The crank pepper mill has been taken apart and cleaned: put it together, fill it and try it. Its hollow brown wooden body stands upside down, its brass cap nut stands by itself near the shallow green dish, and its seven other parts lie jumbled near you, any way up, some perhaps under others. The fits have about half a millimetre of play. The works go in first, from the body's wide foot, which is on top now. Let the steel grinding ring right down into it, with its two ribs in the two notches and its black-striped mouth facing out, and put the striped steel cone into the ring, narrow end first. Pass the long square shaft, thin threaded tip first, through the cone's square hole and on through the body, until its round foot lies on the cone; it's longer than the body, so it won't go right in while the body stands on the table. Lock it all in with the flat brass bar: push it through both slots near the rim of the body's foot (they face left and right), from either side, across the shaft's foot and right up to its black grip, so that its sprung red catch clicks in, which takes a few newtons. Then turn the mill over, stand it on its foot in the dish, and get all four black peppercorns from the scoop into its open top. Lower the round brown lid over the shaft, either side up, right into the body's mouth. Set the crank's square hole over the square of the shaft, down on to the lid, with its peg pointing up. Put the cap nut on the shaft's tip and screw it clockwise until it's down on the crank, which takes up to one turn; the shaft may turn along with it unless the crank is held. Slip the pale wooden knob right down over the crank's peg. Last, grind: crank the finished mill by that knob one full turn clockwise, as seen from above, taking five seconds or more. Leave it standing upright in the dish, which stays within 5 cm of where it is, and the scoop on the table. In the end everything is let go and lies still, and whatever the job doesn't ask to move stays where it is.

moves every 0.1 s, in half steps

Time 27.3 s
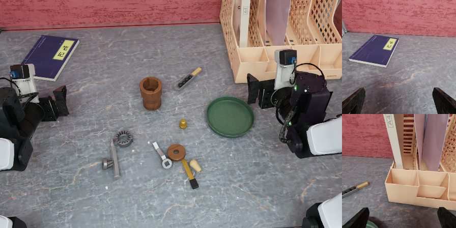C556 R562647384483523596598499517092 L422652374505530595600493497093

R482500491487482485500 L500482458480502503483
R463498484475462473500 L498464416460502508483
R423490468466448462491 L498442372449504510477
R388486454462438456491 L495448350443504511486
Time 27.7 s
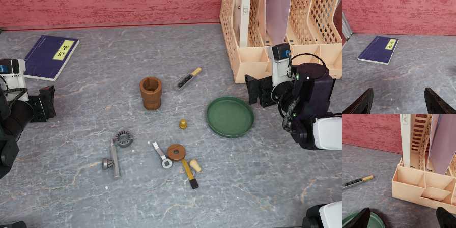C556 R556643383474533591595489531086 L422638363504536593600497497067

R361506431456438456490 L496490340423502510490
R350528415450440456495 L500520330405504511500
R360534409452450456493 L502536370420504508500
R370526414458458456495 L499540408442502505500
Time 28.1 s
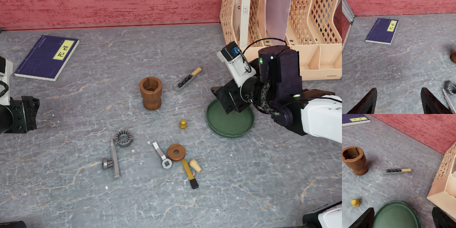C556 R529642373455555570576482563077 L422631346504561579600500495061

R378518420462462456494 L497548442462502502500
R382522424464466456500 L496532464478500501500
R386524424464466456494 L497510482490500502500
R388524422464466456495 L498500492
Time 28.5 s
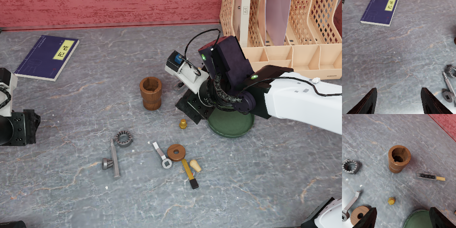C556 R505643363453573549555481581070 L422637340504571570600500495061

R388524424464462456500 L498494496
R388526424464460454500 L498490502
R398534425460452450500 L498488504
R408542423457448446500 L498486506
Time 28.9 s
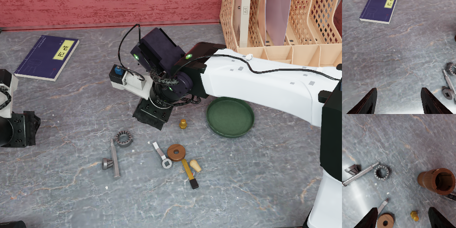C556 R481645355460587528532485594068 L422637340504572569600500495061

R443560435458448448500 L498490504
R473576439458450450500 L498494504
R511562446466466460500
R522536455475478473500
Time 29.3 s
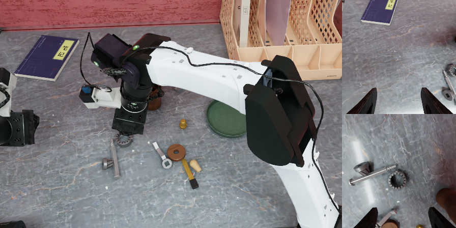C556 R473655352475597508511495599068 L422636340503572570600500495061

R524508461483488485500
R511494471488492493500
R505492478492494498500
R501492480494494500500
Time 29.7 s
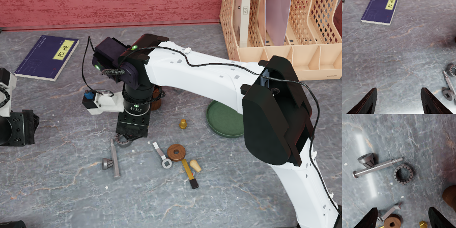C556 R475656349479598503508498600068 L422636340503572570600500495061

R501494482494496500500
R499494488
R498494492
R498496498
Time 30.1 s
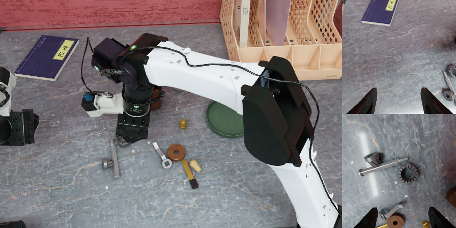C556 R475655347479598500506501600068 L422636340503571570600500495061

hold
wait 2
R494516506502492508500
R487532511499486516500
R481546515499480524500
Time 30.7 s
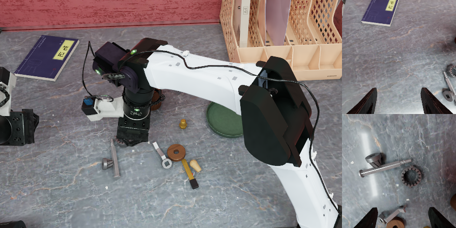C556 R474659346477597498502503600068 L422636340503571570600500495061

R475544521501478530500
R470538531502480532500
R468530530502480532500
R473522525503484526500
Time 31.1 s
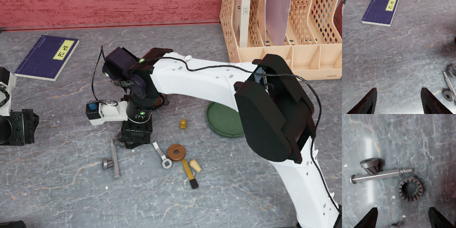C556 R471665349465594494492503600068 L422636340503571570600500495061

R477528515501490518500
R486534509499494512500
R490538508500496506500
R496540506
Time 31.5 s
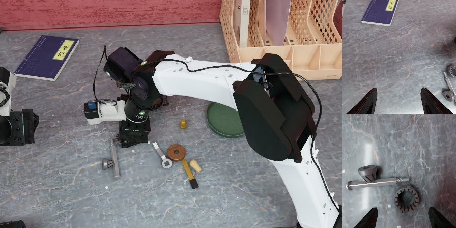C556 R468665350459591494487501599068 L422636340503571570600500495061

R498542504
R498544502
R500548502
R500548502
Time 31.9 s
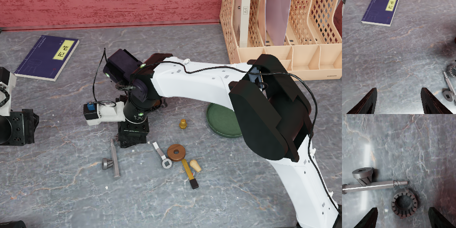C556 R467667350458591495487500599068 L422636340503571570600500495061

R502542502
R504536500
R506532500
R506532498
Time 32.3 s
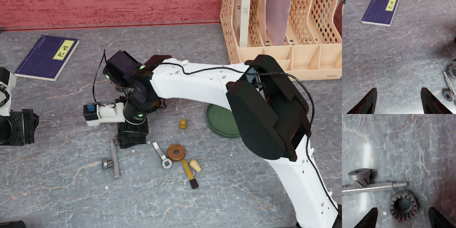C556 R467668351458591495487500599068 L422636340503571570600500495061

R506532498
R506532498494502498500
R506526498
R504518500
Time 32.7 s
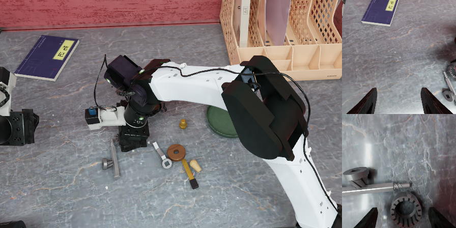C556 R467672350459591493487502599068 L422636340503571570600500495061

R502504502
hold
hold
R500498502500500500460
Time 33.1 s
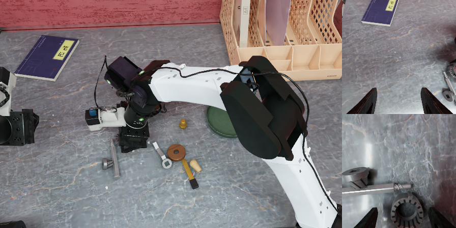C556 R467673350459591493487502599059 L422636340503571570600500495061

R500498502500500500460
R502498500500500500460
R502498500500500500460
R502498502500500500460
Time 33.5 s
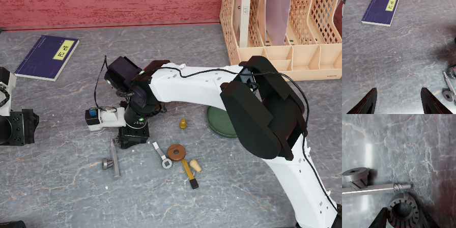C556 R467673350459591492487502599042 L422636340503571570600500495061

R502498500500500500460
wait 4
R502472500500502498490
R502446502502504498490
R507410518506530496490
R510378539512556497490
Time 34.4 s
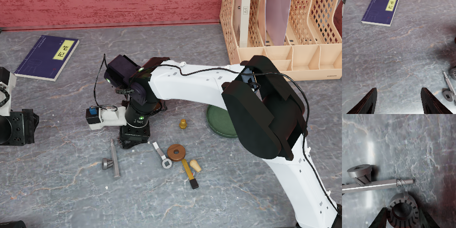C556 R469671350462592492493505600042 L422636340503571570600500495061

R524350573520574495490
R535332598524584495490
R550338619526588493490
R572360628524592491490
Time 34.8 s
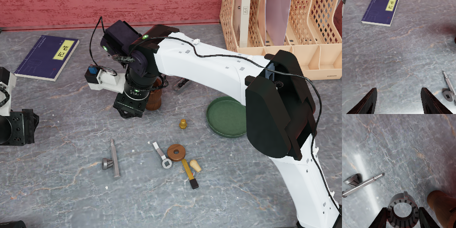C556 R472650364466593514530496595042 L422636340503571570600500495061

R580396618521594485490
R581434608517594483490
R564496577513590481490
R553542553511588479490
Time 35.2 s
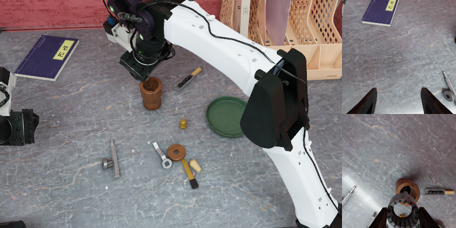C556 R482639380480592533567488573042 L422636340503571570600500495061

R541564528509564480490
R523560521511540489490
R507532514514520495490
R495502516516512501490
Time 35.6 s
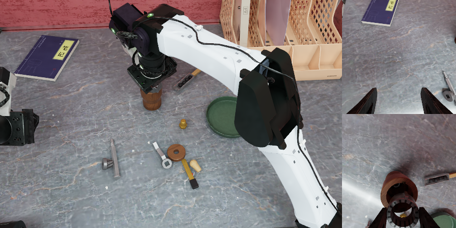C556 R487651381495594534579483559042 L422636340503571570600500495061

R489482519518508503490
R491482516514504503490
R493482512514504501490
R493482512514502501490
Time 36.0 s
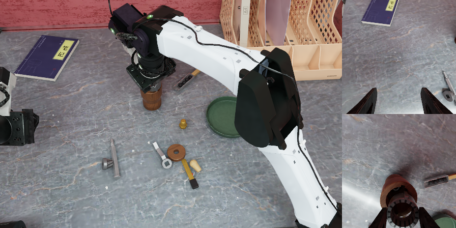C556 R487651382495593536580482557042 L422636340503571570600500495061

R494480510512502501490
R496480506508502500490
R498480504506502500490
R498482504
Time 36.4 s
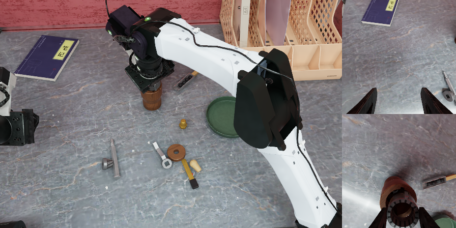C556 R486651382496592539580479556042 L422636340503571570600500495061

R498484504
R498486502
R498490500
R500494498
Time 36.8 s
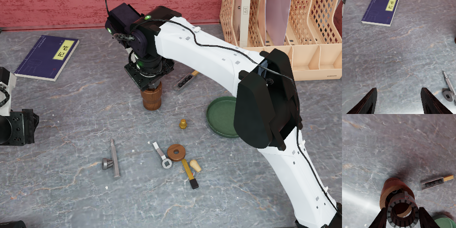C556 R486649383496591540581479556042 L422636340503571570600500495061

R500494498
hold
hold
hold
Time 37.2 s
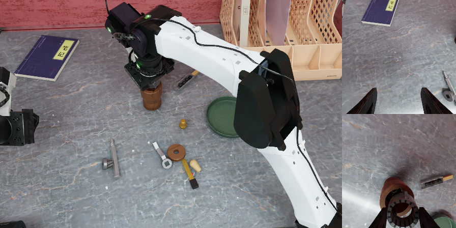C556 R486649383496592540580479556042 L422636340503571570600500495061

hold
R496504500
R494510500
R494512500
R496516502
R496520502
R498522502
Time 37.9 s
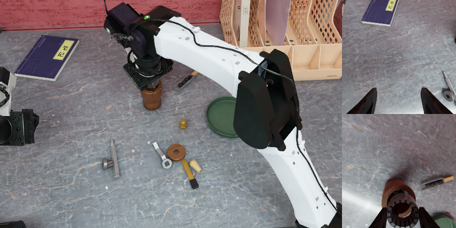C556 R485649383495591541580479556042 L422636340503571570600500495061

R498522500
R498520498
R496518496
R494518496
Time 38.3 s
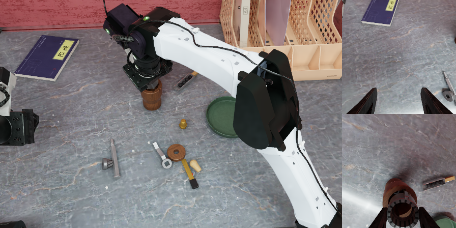C556 R485649383495591541580480556042 L422636340503571570600500495061

R494518498
R498518500
R500518502
R500518502
R500518502
R500518502
R500516502
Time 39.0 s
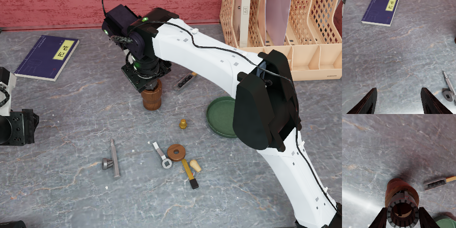C556 R484649382495591541581480556042 L422636340503571570600500495061

R502516502
R502516500
R502516500
R504518500
